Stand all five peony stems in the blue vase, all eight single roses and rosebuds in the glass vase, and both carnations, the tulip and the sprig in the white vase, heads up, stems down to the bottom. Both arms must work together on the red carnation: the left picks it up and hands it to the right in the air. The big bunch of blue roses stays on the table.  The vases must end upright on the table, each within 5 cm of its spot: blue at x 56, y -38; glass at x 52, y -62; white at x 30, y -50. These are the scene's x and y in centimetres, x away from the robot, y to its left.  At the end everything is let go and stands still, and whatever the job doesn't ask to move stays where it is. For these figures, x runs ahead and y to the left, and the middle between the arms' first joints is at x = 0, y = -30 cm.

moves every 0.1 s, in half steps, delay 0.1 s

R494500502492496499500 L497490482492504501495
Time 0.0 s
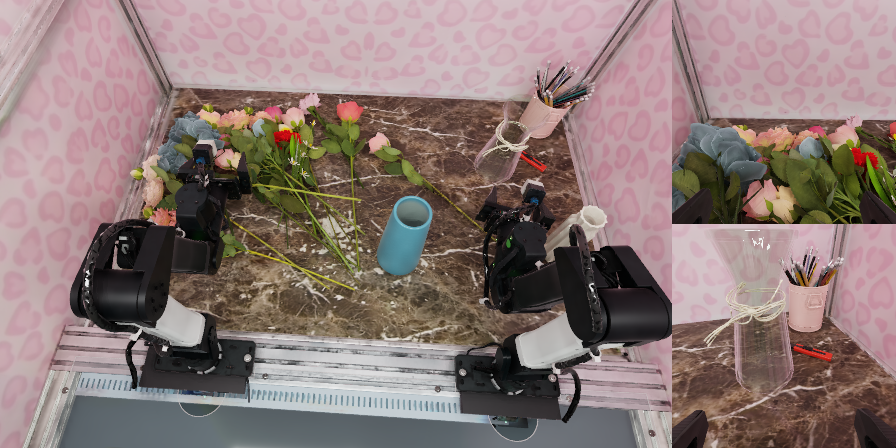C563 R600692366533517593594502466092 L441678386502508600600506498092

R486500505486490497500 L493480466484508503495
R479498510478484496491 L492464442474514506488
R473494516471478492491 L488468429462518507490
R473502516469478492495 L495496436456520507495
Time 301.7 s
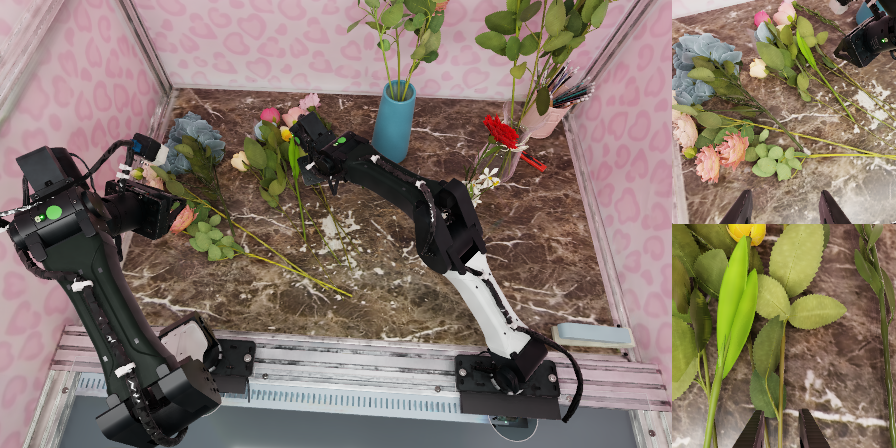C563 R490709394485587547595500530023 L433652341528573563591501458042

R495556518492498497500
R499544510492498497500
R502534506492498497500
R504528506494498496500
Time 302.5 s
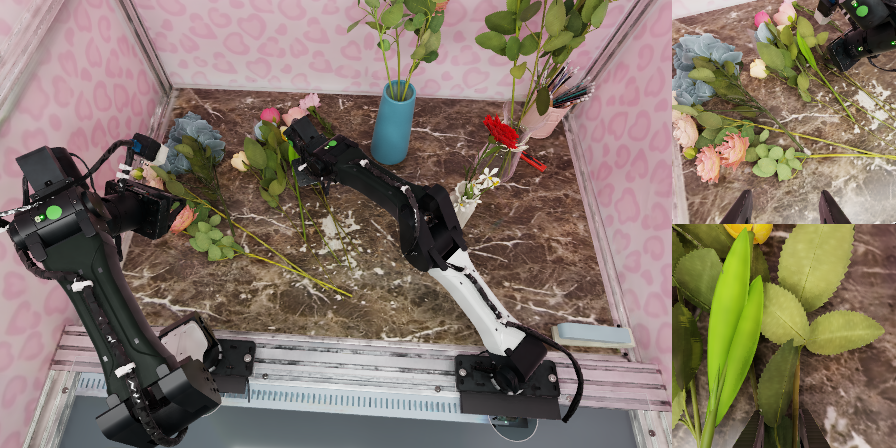C563 R487717398486587547595499530023 L433652341528573563591501458042

R509530507494498498500
R508526505494498498500
R510524503494498498500
R510520499494498498500
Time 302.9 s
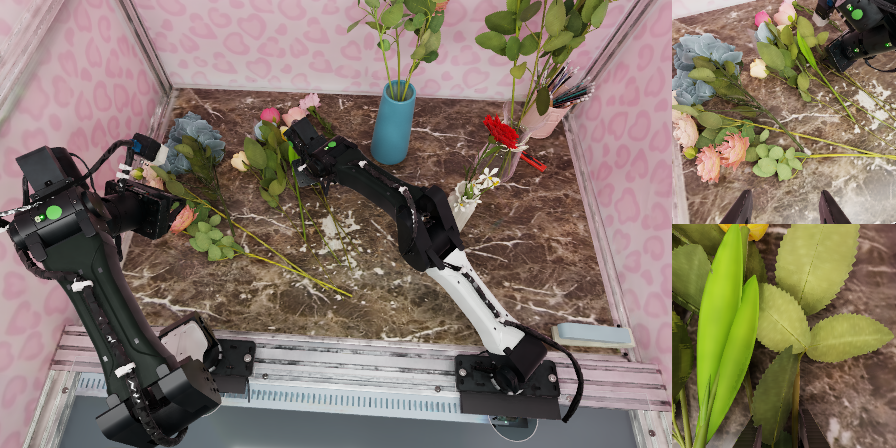C563 R487719399486587547595499530023 L433652341528573563591501458042

R508516499494496498500
R508516499494496498500
R508516499494498498500
R510516497
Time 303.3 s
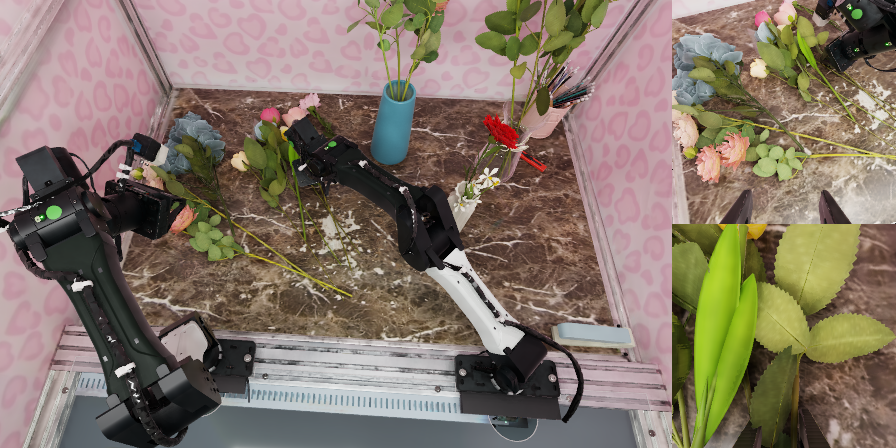C563 R487720399486588546595500530023 L433652341528573563591501458042

R506512498
R502506496
R500504496
hold
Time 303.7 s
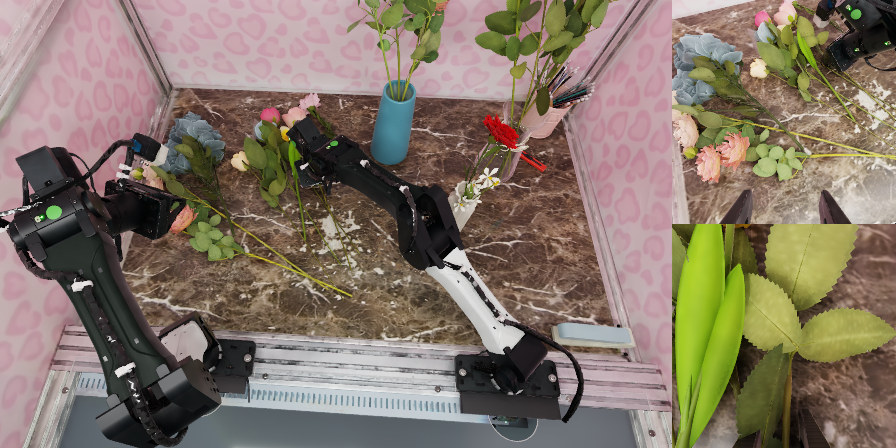C563 R488721399486589544595500530023 L433652341528573563591502458042

hold
hold
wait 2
R500502498500500500478
R500502498500500500478
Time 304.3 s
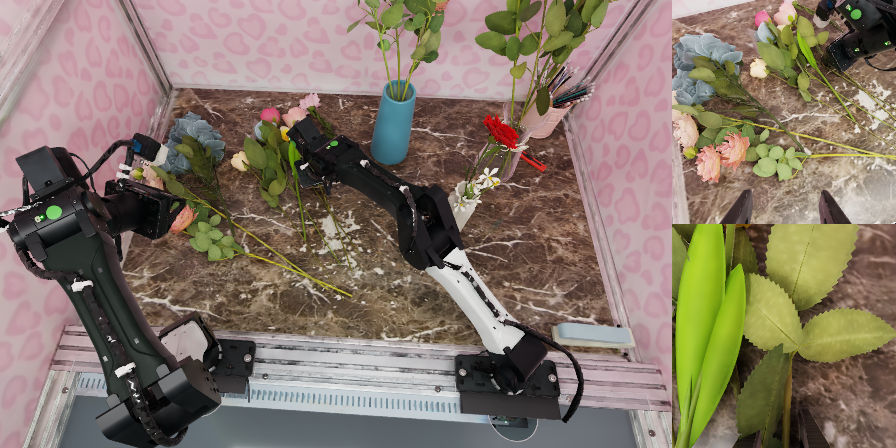C563 R488721399486589544595500531015 L433652341528573563591502458042

R502502500500500500493
hold
hold
hold
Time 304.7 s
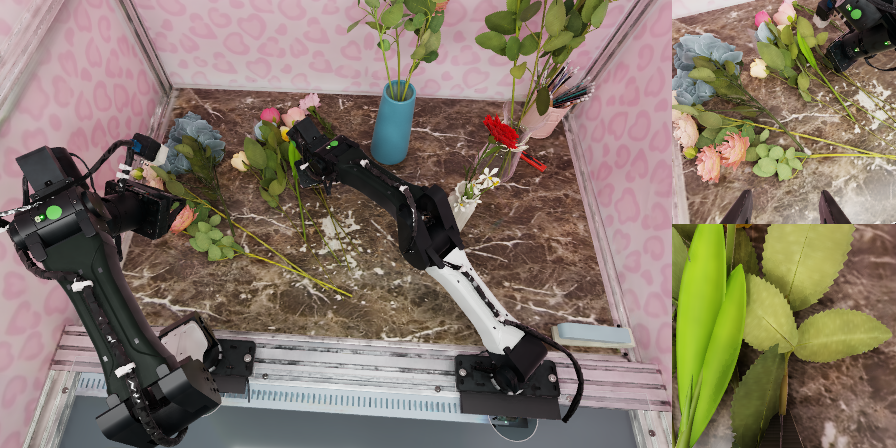C563 R488721399486589544595500531001 L433652341528573563591502458042

R502490498504500500500
R504478496506500502500
R508452493512502503500
R511426493518504503500
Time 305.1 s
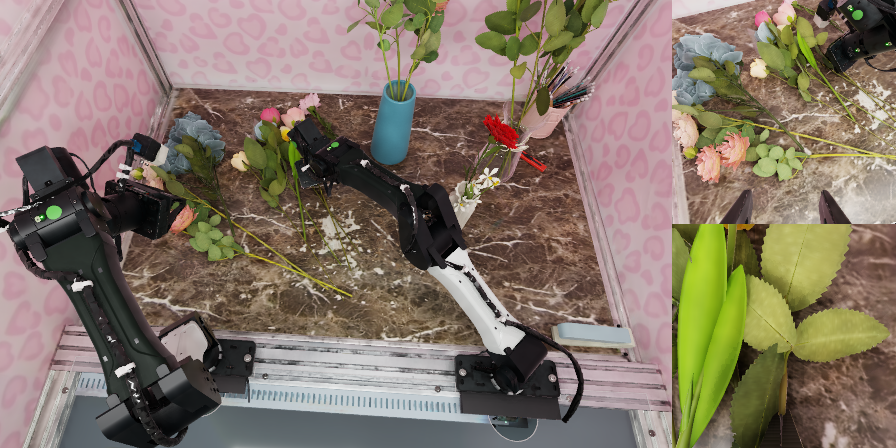C563 R488721399485588545595500531000 L433652341528573563591502458042

R508392499527506506500
R498358506537508509500
R487322519547510516500
R482336525543510517500
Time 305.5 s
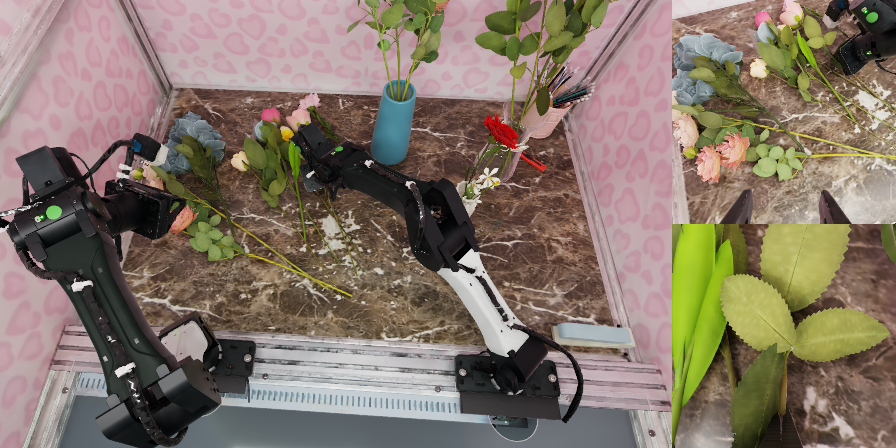C563 R491715395488586550596496529000 L433652341528573563591502458042

R482326529546512519500
R488326527546514519500
R494356523537512515500
R493338519541514517500
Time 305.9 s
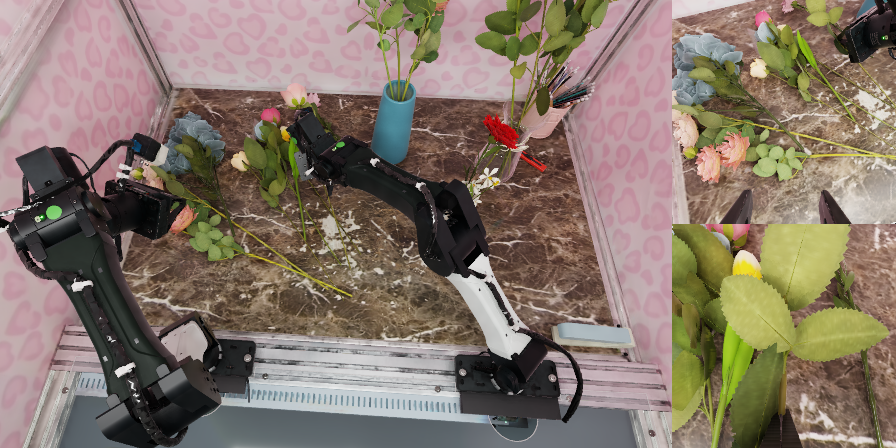C563 R489702398486578561596496527000 L433652341528573563591502458042

R495330518543514517500
R497356514537512515500
R497346514539512517500
R497354514535512517500
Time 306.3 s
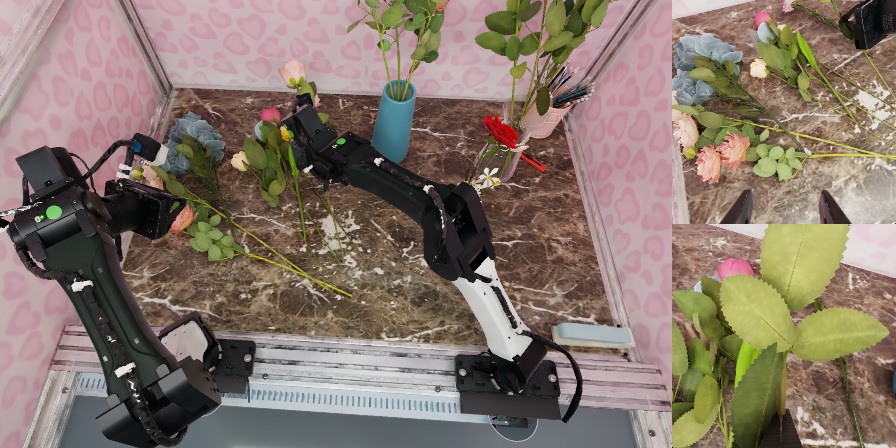C563 R488690400487570570597496523000 L433652341528573563591502458042

R499358512533510515500
R499374510529508514500
R499382510527506514500
R499388508525506516500
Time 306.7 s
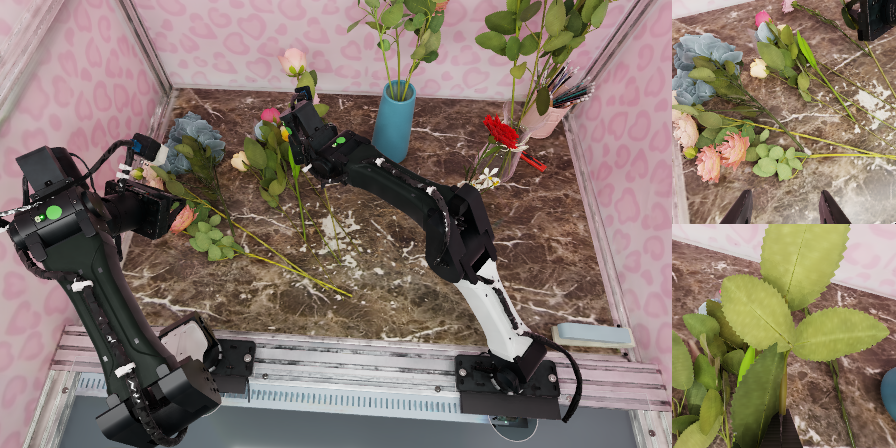C563 R488685401488565575598495520000 L433652341528573563591502458042

R499392508523506516500
R498394506521504516500
R498396504521504514500
R496404504519504515500
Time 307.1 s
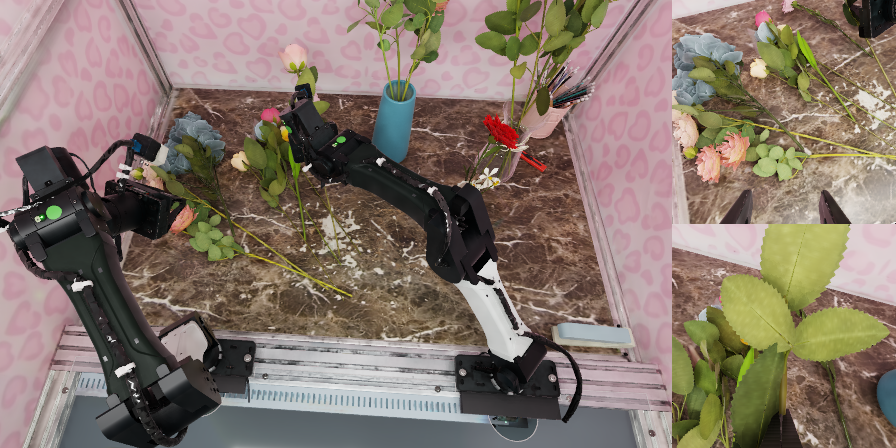C563 R488682401488563577598495519000 L433652341528573563591502458042

R496428504515502511500
R498468504506502506500
R500508502
R500530500494500494500
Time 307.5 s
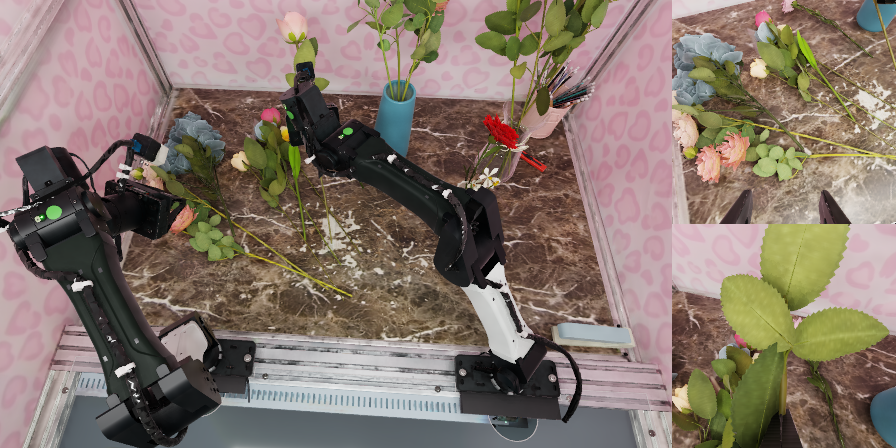C563 R487667402485554583598501517000 L433652341528573563591502458042

R500532500494500494500
R500532500494500494500
R500530500494500496500
R500528500496500496500
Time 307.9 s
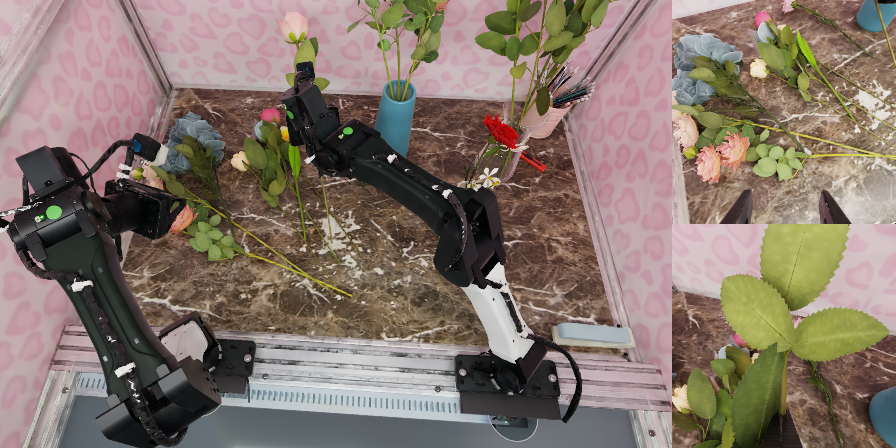C563 R487667402485554583598500517000 L433652341528573563591502458042

R498526502
R498524502
R500522502
R500514500
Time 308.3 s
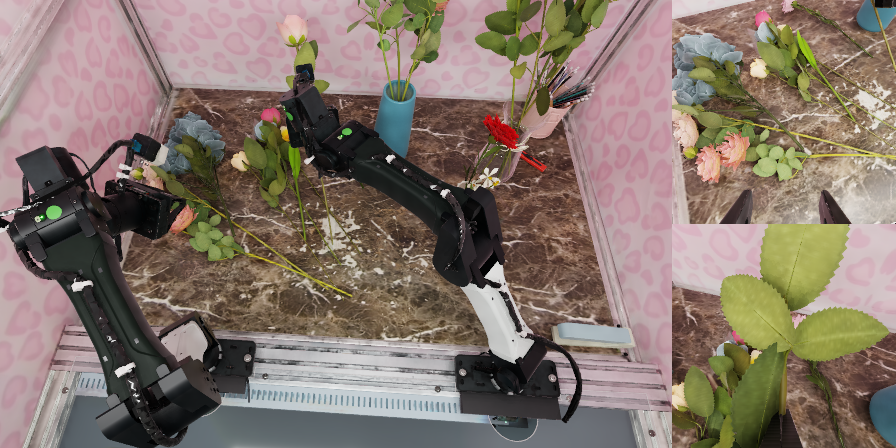C563 R487669402486555582598500517000 L433652341527573563591502458042

R502506500
hold
hold
hold
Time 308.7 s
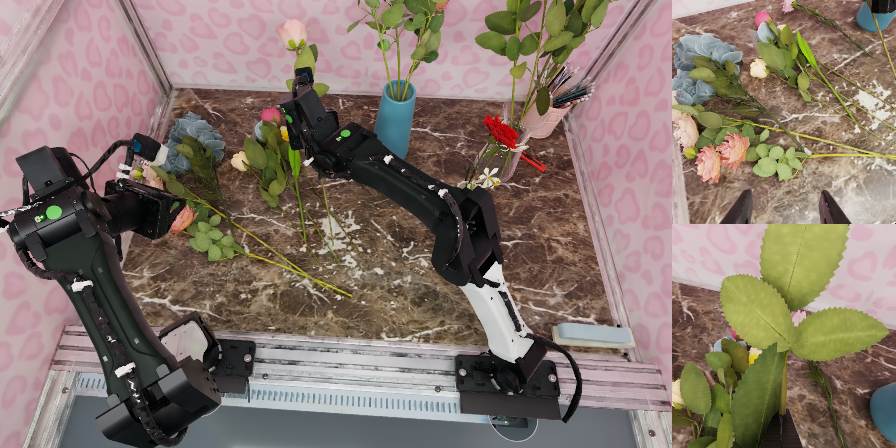C563 R487671402486556582598499517000 L433652341527573563591502458042

R500494500
R498492500
R498492500
R500492502
R500492502
R500492500
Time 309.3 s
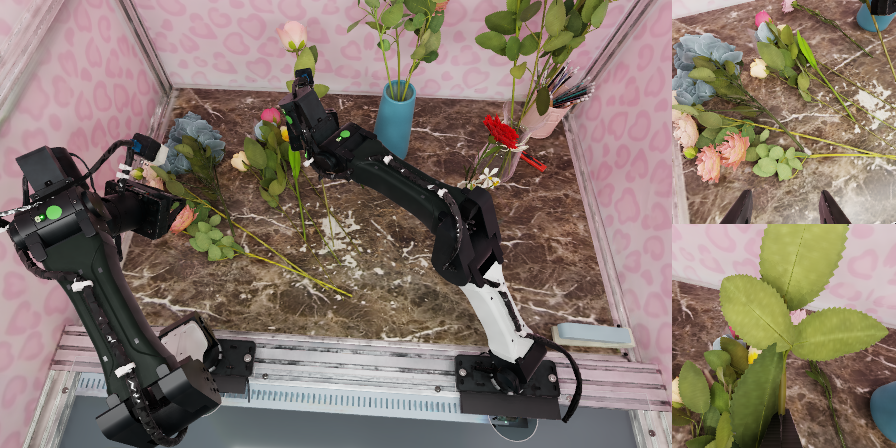C563 R487671402486556582598499517000 L433652341527573563591502458042

R498494498
R500494500
R500496500
R519480488508498503500
R534464477514496505500
R565430459529494510500
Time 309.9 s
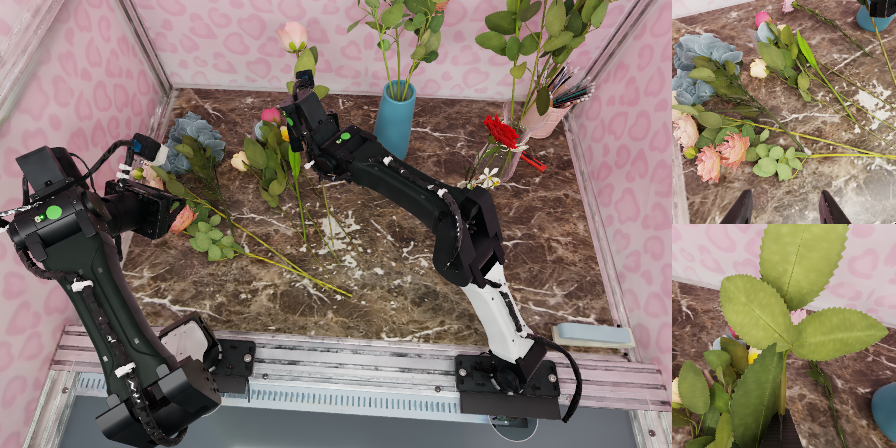C563 R490676400487557581598497518000 L433652341527573563591502458042

R576376452546492521500
R556368472544494523500
R555352480550494528500
R560364475552492526500
